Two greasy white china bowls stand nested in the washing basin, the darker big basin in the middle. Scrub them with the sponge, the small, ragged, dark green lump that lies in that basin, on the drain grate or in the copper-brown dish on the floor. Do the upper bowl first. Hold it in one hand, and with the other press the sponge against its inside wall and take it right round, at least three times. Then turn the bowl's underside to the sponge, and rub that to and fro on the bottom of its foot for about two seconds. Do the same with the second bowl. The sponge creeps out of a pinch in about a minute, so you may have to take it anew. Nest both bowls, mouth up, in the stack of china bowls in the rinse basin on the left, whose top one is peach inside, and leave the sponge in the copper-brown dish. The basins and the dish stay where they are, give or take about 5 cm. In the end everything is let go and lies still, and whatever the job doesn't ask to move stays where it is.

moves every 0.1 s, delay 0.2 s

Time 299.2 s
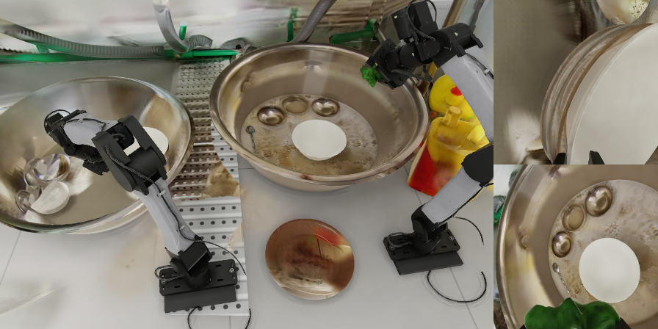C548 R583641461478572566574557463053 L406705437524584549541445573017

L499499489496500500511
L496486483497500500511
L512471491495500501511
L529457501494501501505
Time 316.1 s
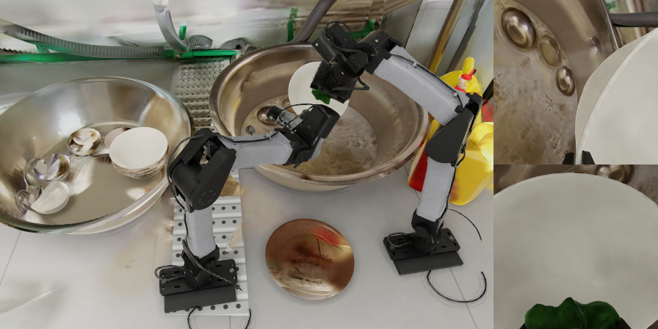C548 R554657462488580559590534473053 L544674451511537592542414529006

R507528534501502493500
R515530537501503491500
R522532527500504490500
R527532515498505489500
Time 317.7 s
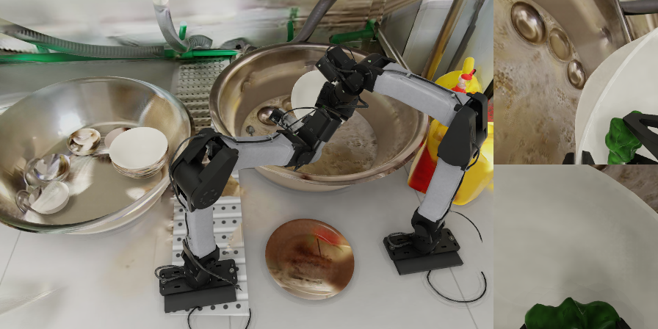C548 R559676463490584553591529470053 L544679449511541590548418531006

R455513496495493509500 L505487502503501494495
R451508503496493508500 L506489500502502495495
R447505508497493507500 L508491498501503497495
R447502510499493507500 L510493496500505497495
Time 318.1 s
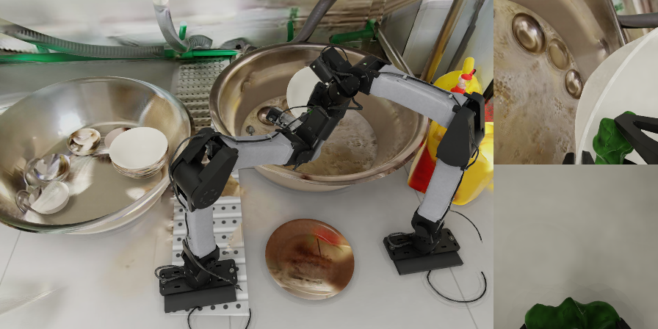C548 R551675462482582554589537473053 L542677451508539592544416531006

R458495522503497506500 L510497496499505499495
R469487533506500505500 L510501496498505501495
R485486538507502501500 L509504496498505502495
R502489540507504497500 L511507494497506503495
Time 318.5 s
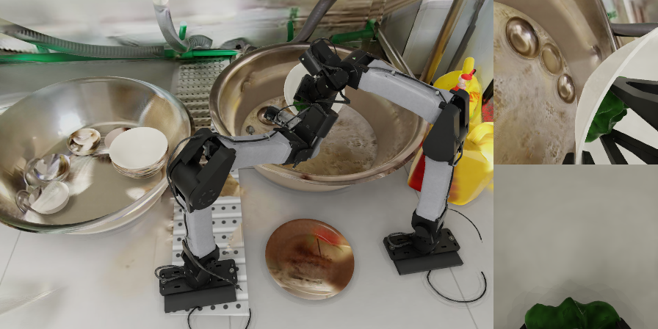C548 R541670466476579556588543477053 L541674452507535593540413530006

R510494537507505494500 L511511493496507504495
R522499535505506491500 L509514493495506505495
R531503533504507490500 L505515494495505506495
R535505531503507489500 L502514495496503507495
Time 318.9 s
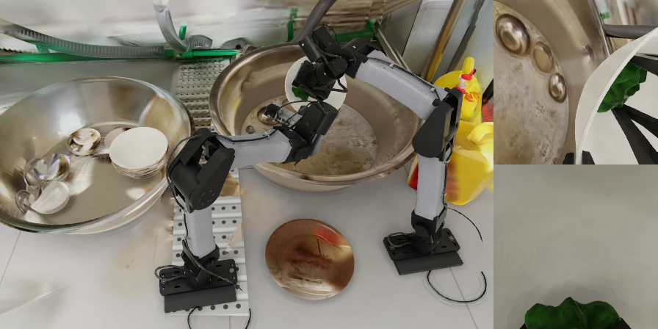C548 R542664473477576560587544477053 L543671452510533594537411528006

R541510524501507487500 L498513497497501507495
R546511518499508485500 L496510498498499505495
R551513513498509484500 L495508500499498504495
R552519503497509484500 L494505501500497502495
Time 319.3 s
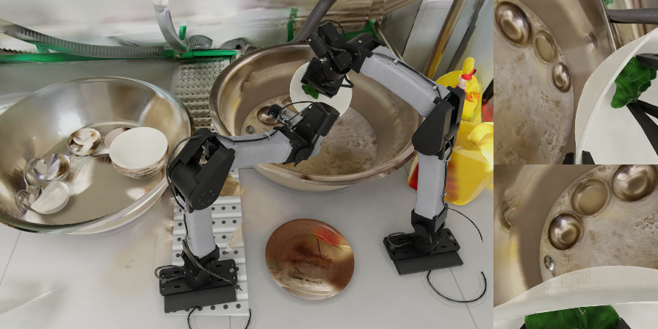C548 R550665477484579559589537474053 L545673451514537592541413528006

R551525492495509484500 L493503503501496501495
R544525490495508486500 L492501505502495500495
R532528483491504489500 L492500506502495499495
R525532476488502490500 L491500507502494498495
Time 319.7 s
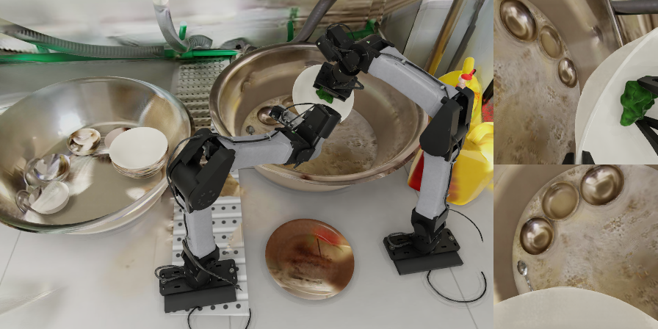C548 R560669475493582556590529468053 L546675449516539591545416529006

R520531478488502492500 L491499507502494498495
R510533473487500494500 L490498507502494498495
R499534467485499497500 L491495507503494497495
R496534465485498498500 L491493507503494497495
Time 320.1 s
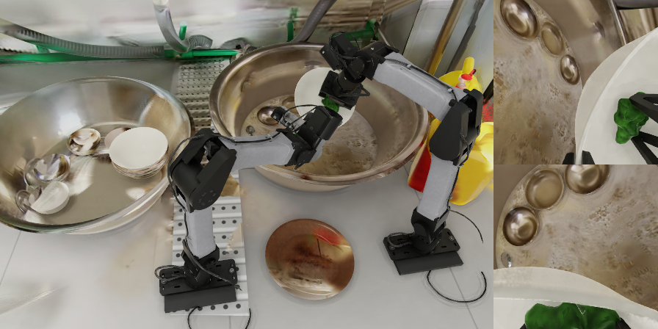C548 R563673470495585552591526467053 L547677448516541590547417529006

R485533465485497500500 L492491507503494496495
R475531465486496502500 L494490507503495496495
R475530468486496502500 L496490506503496496495
R471526477489495503500 L499491504503498496495
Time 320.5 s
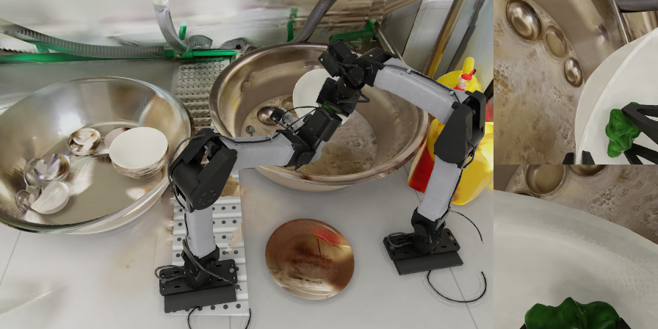C548 R560675465490586550590530468053 L545677449513541590547417530006

R466523484490494505500 L504492502502501496495
R460521489491493506500 L507493500501502496495
R456516497493493505500 L510494499501504497495
R451511504495493505500 L512495497500505497495
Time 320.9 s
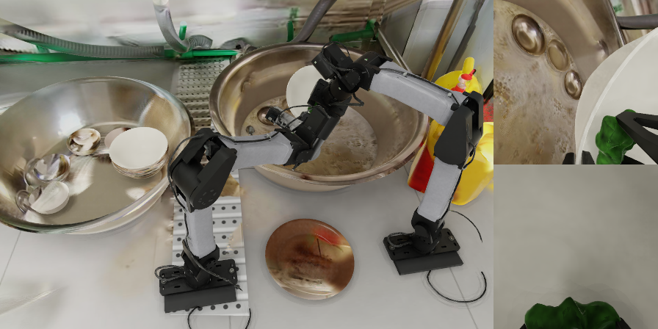C548 R552674463482584551588537471053 L541676451507538592544416532006

R450508507497494505500 L514496496500506498495
R461499519501497504500 L514499495499507499495
R471491531505500503500 L512500495498507500495
R488489537507503500500 L511502495498507501495
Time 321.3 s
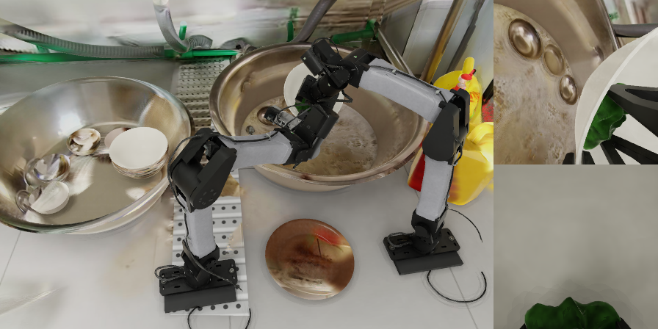C548 R542672466476582552587542475053 L541675452506536593541414530006

R503491540508505496500 L511505493497507502495
R510495538507505494500 L511507492496507503495
R522499537506506491500 L508509492496506505495
R532503534505506490500 L504510493496504506495
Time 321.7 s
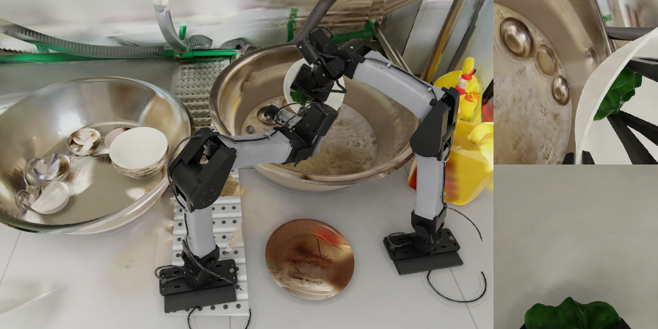C548 R540666472476579556586544475053 L542673453508534594537412528006

R535505532504506489500 L501511494496503506495
R540508524502507487500 L498509496497501505495
R547510518501508485500 L496506497499499504495
R551511513500509484500 L494504499500498503495
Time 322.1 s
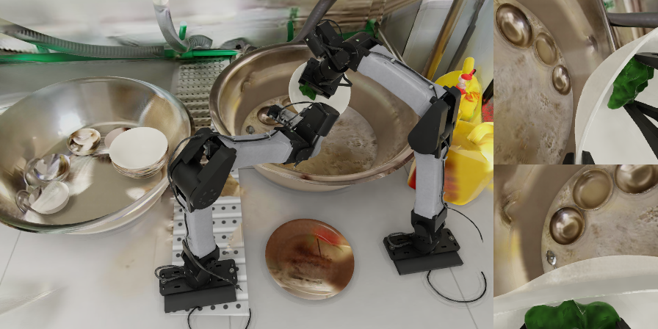C548 R548666476482581556588538473053 L545674451513536592540413529006

R553516503499509484500 L492502500501496503495
R551522494496509484500 L490500503501495502495
R543524490496507485500 L488499504502494501495
R529527482492503489500 L488497506502494500495
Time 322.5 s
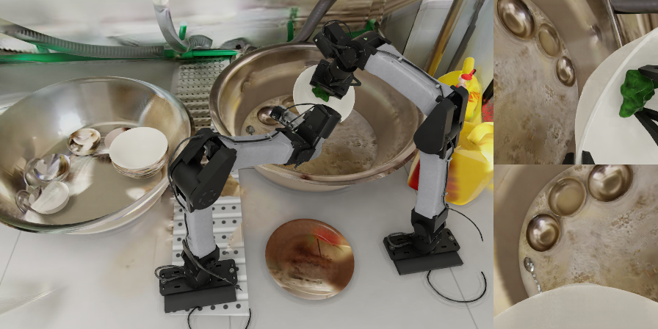C548 R558668476492583555590530468053 L546675450516539591544415529006

R523530475489501491500 L489497506502494499495
R518527478490501492500 L489496506503494498495
R507530472488499495500 L489495507503493497495
R498533467487498497500 L489494507503493497495
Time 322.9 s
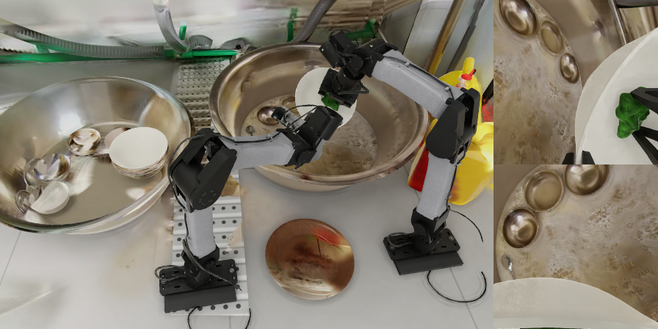C548 R564672471495586551591526466053 L547676448517541590547416529006

R494534466486498498500 L490494507503493497495
R484533465486497500500 L491492507503494496495
R475531466486496502500 L494492507503495496495
R476531468486497501500 L496492506503497495495
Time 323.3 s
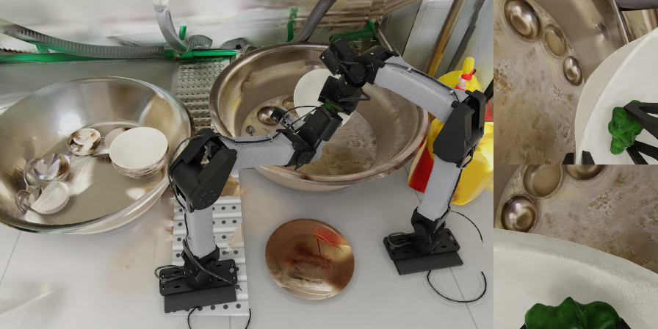C548 R561675466491586550590528467053 L546677448514541590548417530006

R472526477489496503500 L501492504502499496495
R466523483490494504500 L505493502502501496495
R461521489491492505500 L508494500502503496495
R456516497494493505500 L511495498501505497495
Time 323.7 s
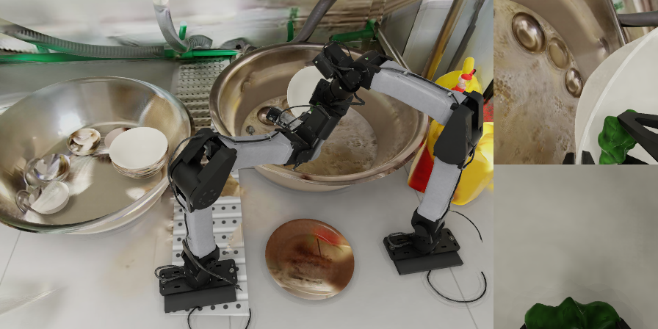C548 R554675463483584551588536470053 L542677450508539592545417532006

R451511504495493505500 L513496497500506497495
R449508507497494505500 L514498496500506497495
R459500520501497504500 L514500495499507498495
R471492531505500504500 L512502495498507500495
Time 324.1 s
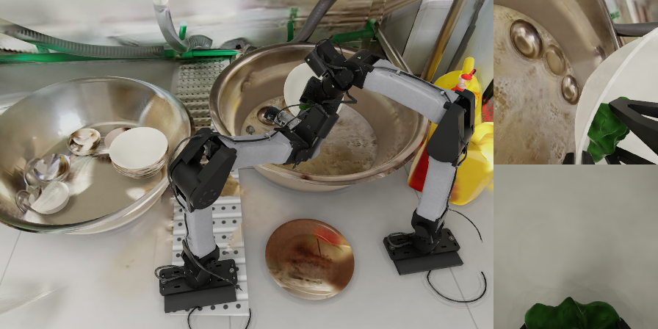C548 R545673464477583551588540474053 L541675452506536593542415531006

R488491536507502500500 L511504494497507502495
R503492540508505496500 L512507492496507503495
R510495538507505494500 L511509492496507504495
R522499537506506491500 L509510492496506505495
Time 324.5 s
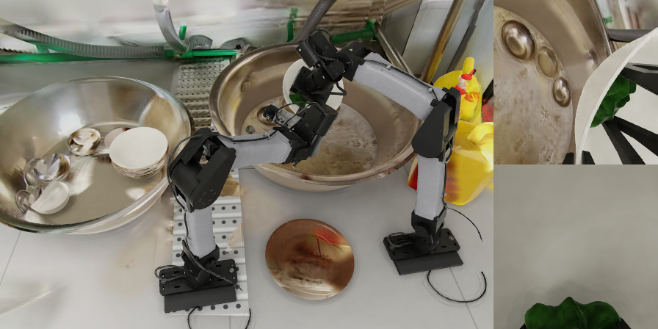C548 R539667470474580554586544476053 L541673453507533594538412529006

R532503534504506489500 L505510494496504505495
R535504532504506489500 L502509495497503506495
R540508525502507487500 L498508497497501506495
R546510519501508486500 L496506499499499505495
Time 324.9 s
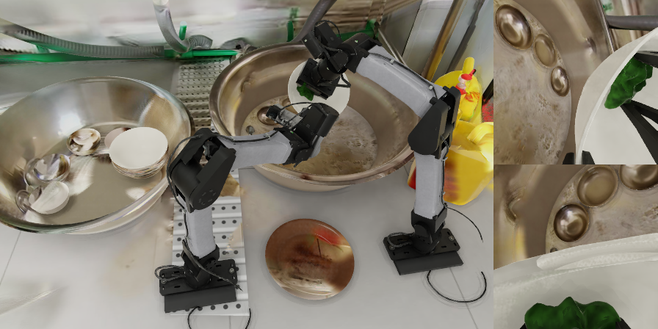C548 R546665475481580557588540473053 L544673451513535593538412528006

R550511514501509484500 L495503500500498503495
R551516503499509484500 L494500502501497501495
R550520493497508485500 L493498504501496500495
R544521491496508486500 L491497506502495499495
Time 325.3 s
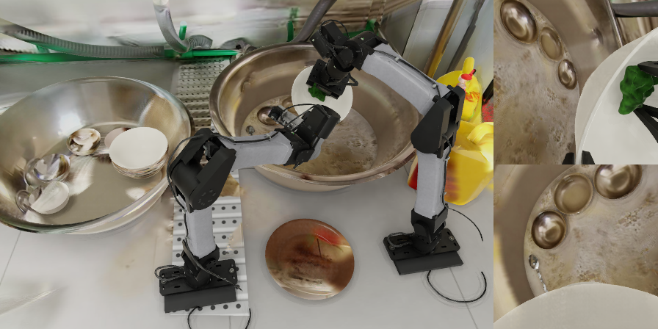C548 R555668476489583554590532470053 L545676450515539591544415529006

R531525483493504489500 L492496506502494498495
R523528477490502491500 L492495507502494498495
R519527478490501492500 L492495507503494497495
R507528476489500495500 L490493509503493497495
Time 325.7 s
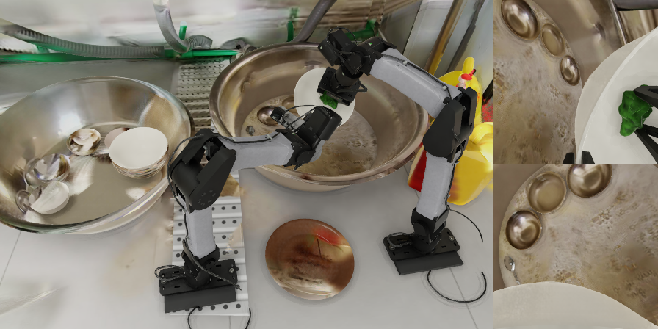C548 R563672472495585552591526466053 L546677448516540590547417529006

R497529476489499497500 L490492509504493496495
R491530474489498499500 L491493508503493496495
R494529476488498498500 L492492508503494496495
R492526477488498498500 L495492507503495496495
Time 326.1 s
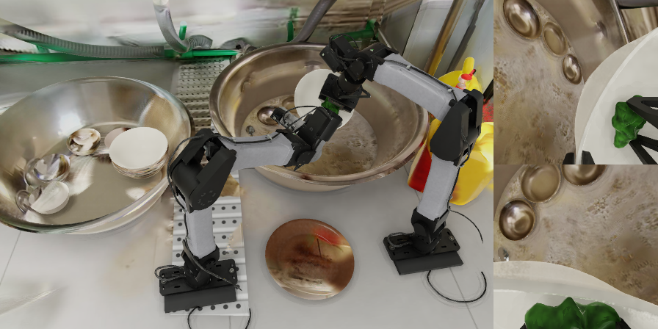C548 R563674468493586550590527466053 L546677448515541590548417530006

R492524480488498498500 L498492506503497496495
R493524479488498497500 L501493504503499496495
R493524480488498496500 L502494503502500497495
R494524480488498496500 L504495502502501497495
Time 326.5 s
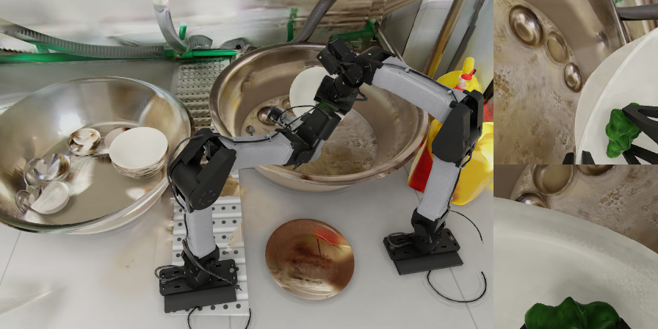C548 R558674466487585550589532468053 L543677449511540591545416531006

R495524481489498496500 L506496501502502498495
R493524482489498496500 L506496501501502498495
R492523482489498496500 L507496500501502498495
R492523482489498496500 L507496500501502498495
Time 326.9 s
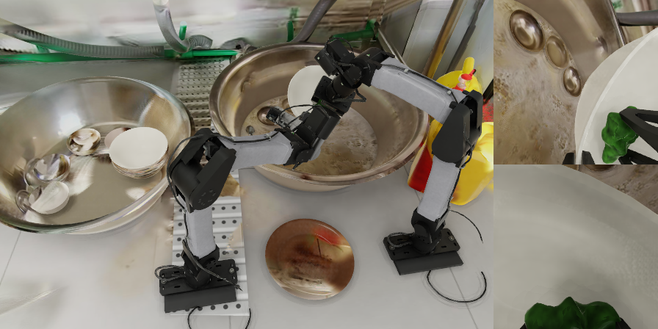C548 R556674466486585550589534468053 L543676450510539592544416531006

R494523484489498495500 L508496500501503497495
R496523485489498495500 L507496500501503497495
R497524486489498495500 L507496500501503498495
R497525485489498495500 L507497499501503498495
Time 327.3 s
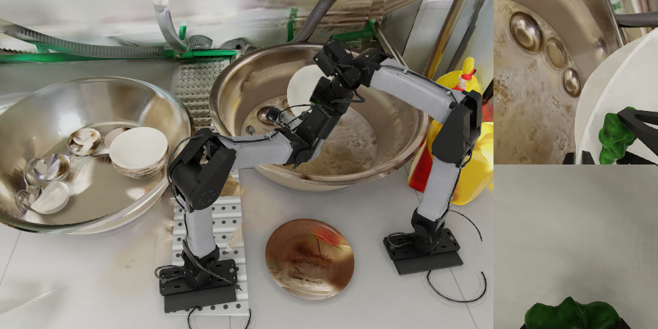C548 R555674465485585550588535468053 L542676450509539592544416531006

R497525485489497494500 L507497499501503498495
R498524486489497494500 L507498499501503498495
R500523487490498495500 L506497500501502498495
R502520488491498495500 L505496500501502498495
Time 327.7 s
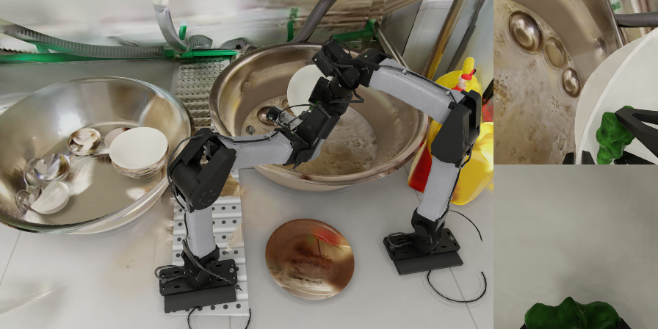C548 R554674464484585550588534469053 L543676450510539592544416531006

R502519489491499495500 L505495500
R502519489492499495500 L504495500
R502517490493499496500 L503494500502500498495
R501515491493499497500 L503493501502500497495
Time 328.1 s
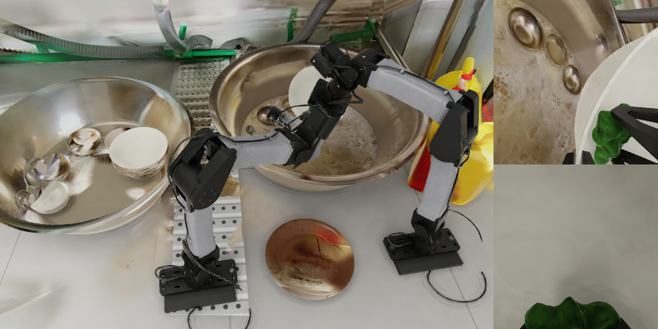C548 R554676463485587548589533468053 L543677450511540591545416531006

R501515491493499497500 L503493501502500497495
R486515490495496501500 L503493501502500497495
R471515490496494505500 L503493501502500497495
R465515490496493507500 L502493501502500497495
R458508499498494508500 L503493501502500497495
R452501506501494510500 L504492501503500496495
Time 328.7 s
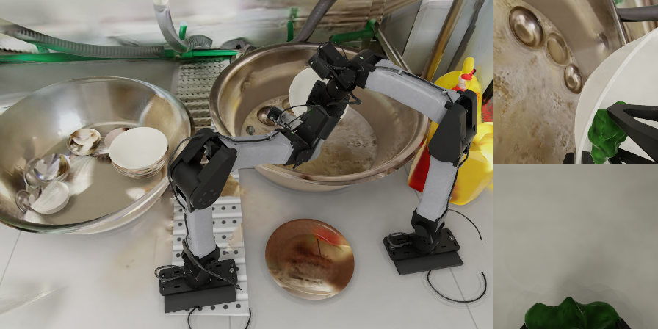C548 R552676462484587547589533470053 L543677450511540591546417531006

R447494511502494511500 L505490502503500495495
R458485521506497510500 L505490502503501495495
R466478531509499510500 L508491501502502495495
R474475533511500510500 L513493499502505495495
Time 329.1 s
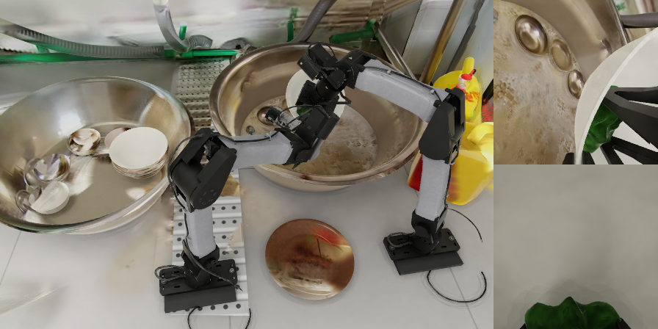C548 R544677464481586547590535473053 L541677451507540591546417533006

R488473538513502506500 L514495497501506496495
R501472545515505503500 L515498496500507498495
R506473548516505501500 L514501494499507499495
R518477546514506499500 L512504493497507501495
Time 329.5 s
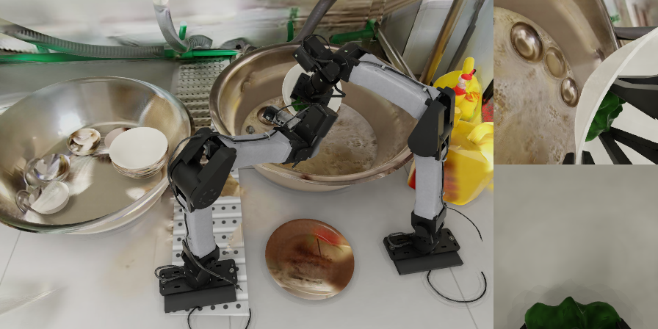C548 R541673468480585549589537473053 L540674452505536593541414531006

R530481546514507496500 L510507493497507503495
R537482547514508495500 L507510492496506504495
R546486543512510492500 L503511493497504505495
R556488539512511489500 L500512493497502507494
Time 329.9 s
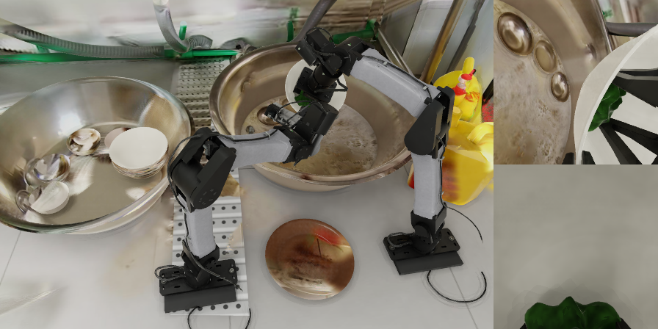C548 R544671470482585549590534473053 L543672453510534593537412528007

R563489536512512486500 L497512493497501508494
R554482523511511489500 L494511494498499508494
R542475510510510492500 L490511495498497509494
R533471506511509495500 L486511497499495510494
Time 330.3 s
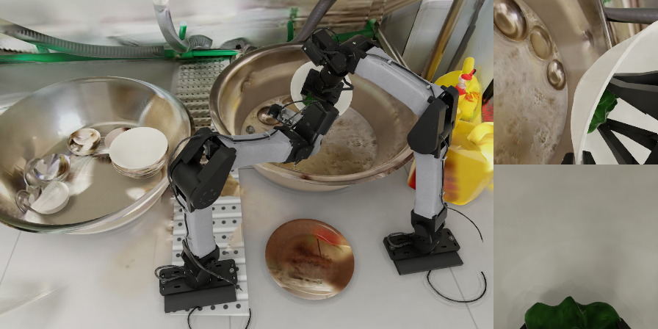C548 R550672470487588545592528472053 L546672452517535592536411527007

R525460501512507501500 L480511496498496508494
R516449496512504507500 L475510494498497505494
R508440489511501512500 L472511491497500503494
R506444492511501512500 L475517492496500504494
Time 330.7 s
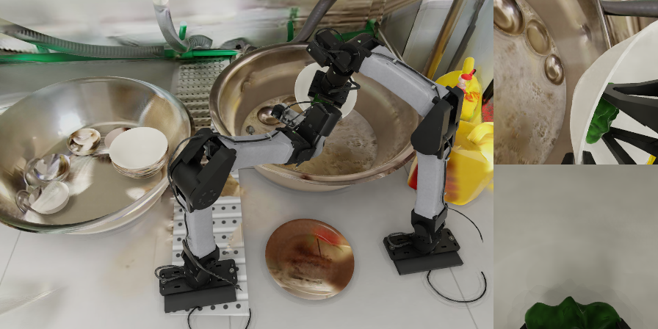C548 R555671467492590544593523470053 L548671450519534592537411526007

R502444489509499514500 L478523491495502503494
R498443485508497516500 L480528491494504502494
R494438481508495518500 L477532488493506501494
R496444486509497516500 L480532492493505503494
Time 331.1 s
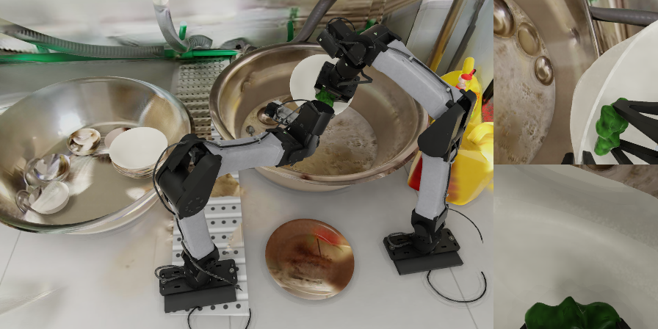C548 R556662463485588545591530471053 L544666447522530593532408522007

R497442485509496518500 L481529490494506501494
R498440485508496520500 L482529488494508499494
R496437484508495521500 L481531484494509498494
R496432482508493524500 L480528482495511496494
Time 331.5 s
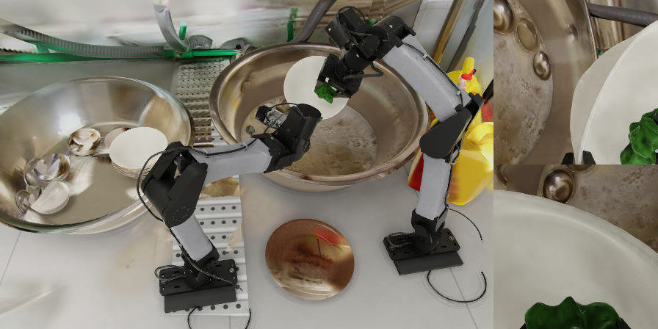C548 R554652457473587542588540475053 L540665444528528592528406520007

R496432480507492525500 L481527480497512493494
R497442484507493522500 L485527482497512494494
R497442485506492524500 L487525479498514492494
R497443485505490525500 L489522475500516489494
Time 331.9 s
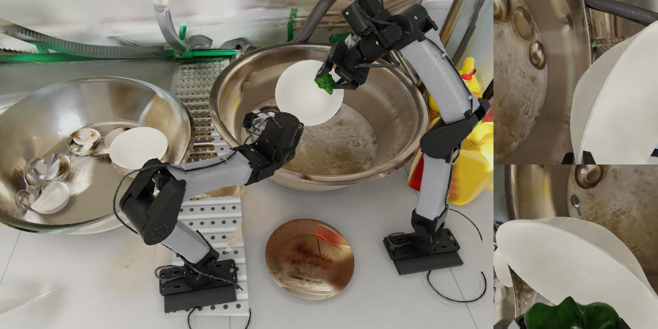C548 R551639450455580539581555481053 L533665438538523590520403516007

R498438485504488528500 L488518468502518487494
R498438486504487530500 L490512466503519485494
R496446486502485528500 L495501466505520483494
R493454485501483526500 L499496466506521483494
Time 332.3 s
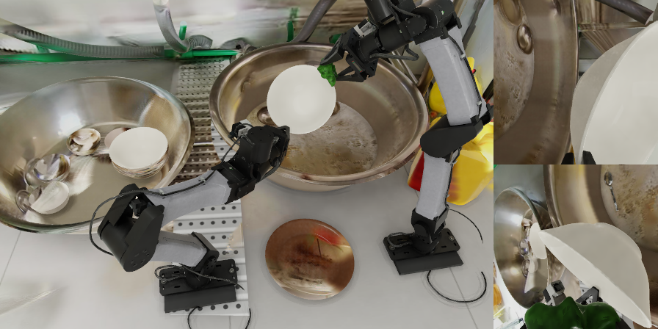C548 R550626443436570531570570486053 L527665430550512586509401509007

R494452482503483527500 L502491465506521484494
R496452480504483528500 L505490466506521485494
R498454484508487524500 L507499475503517491494
R500448482511488526500 L508500477502517492494
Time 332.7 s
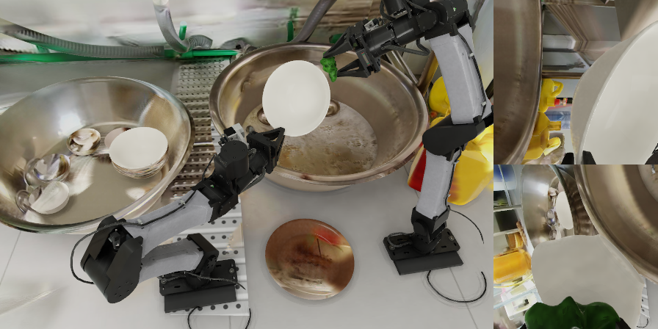C548 R549622438421560513558580484053 L524655419563489577487401496007

R501446479511487527500 L510501478502516493494
R503453481510489524500 L510506480501515495494
R504453478510490524500 L511501479502515494494
R505454473509489524500 L513498478502516494494
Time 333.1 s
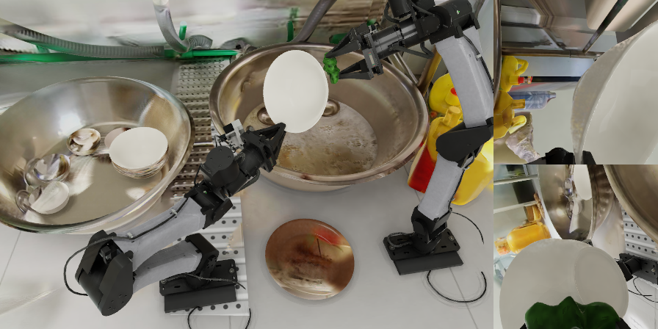C548 R548617432412547499547587483053 L523644412568471567471405488007

R506456474509490522500 L515500479502516495494
R507454470510490523500 L517497479503517495494
R507456469510491522500 L518495481503516496494
R508459469509491520500 L519495482503515496494
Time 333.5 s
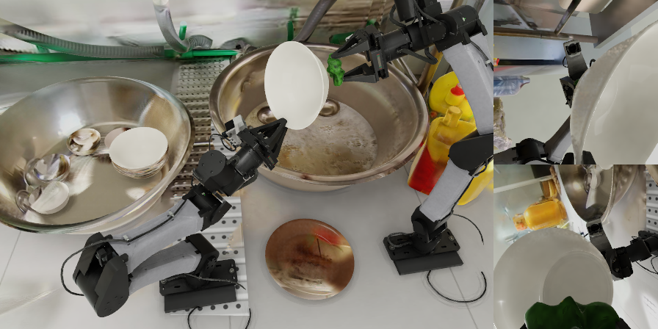C548 R549613424407535487537591482053 L523634405569456557457411484007

R507461477511494518500 L519502489501512500494
R505463479512494517500 L519502492501511501494
R504468479511495515500 L519504496500509502494
R504469479511495514500 L521505496500509503494
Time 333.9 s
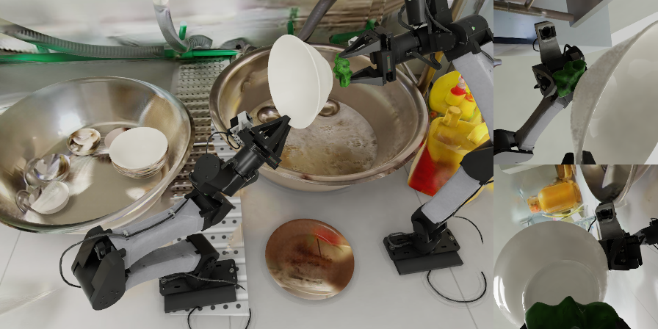C548 R550608417405524480528594480053 L524626398569444546446418482007

R506469480511496514500 L521508497499509504494
R506469482512497514500 L520511499498508505494
R506471484512497513500 L521514501498507506494
R506471485512497513500 L521515501498507507494
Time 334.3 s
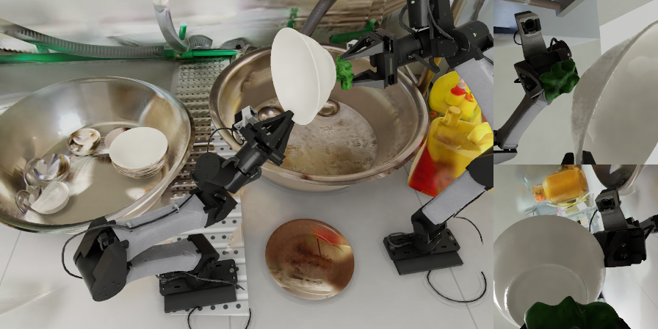C548 R550607412405519475525594478053 L525621396567438541440422481007

R506472486512498513500 L522516502498507508494
R506474485512498512500 L523517503497507508494
R507474487513499512500 L523520503497507509494
R507474490513499512500 L524524505496506510494
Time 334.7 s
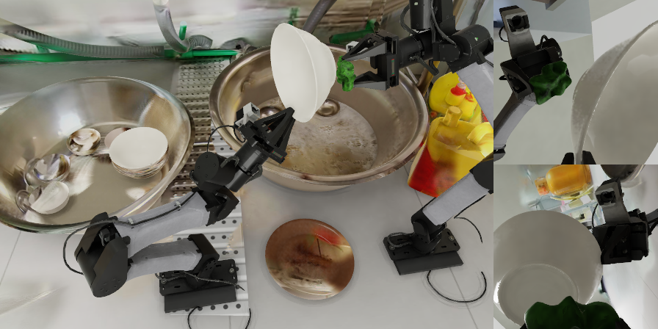C548 R550606410406516472523595477053 L525617394565434537436426481007

R507476493513500511500 L523526507495505511494
R507477494513500510500 L524528508495505512494
R507477494513501510500 L524529509495504513494
R506477494513501510500 L524529509494504513494
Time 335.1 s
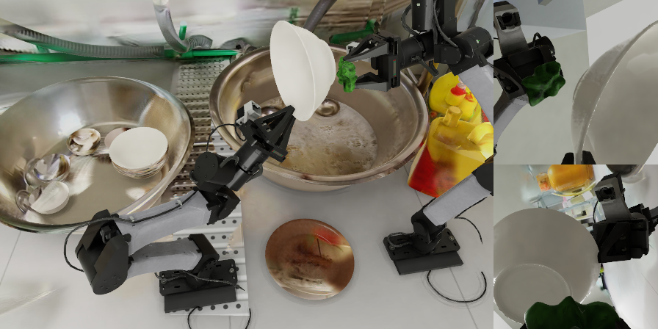C548 R550605408406515470522595477053 L525616393564432535434428480007

R506478495513501510500 L521527508495504512494
R504482497511501508500 L517524508495503510494
R501488501508501506500 L513521507495502508494
R499494504504501503500 L507514505497500505494
